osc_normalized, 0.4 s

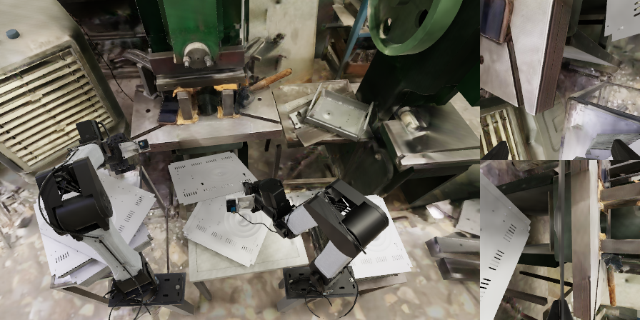R 307 -47 58, 75 46 -47, 52 4 86, 2. L 435 356 81, 58 -18 -79, -80 -27 -53, 82. Camera -123 0 880, 54 -3 -84, -4 -100 1

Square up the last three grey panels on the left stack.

[-0.241, 0.144, -0.008, -0.019, 0.047, -0.222, 1.00, -0.023, -0.006, -0.047, 0.094, 0.225, 0.144, -0.74]
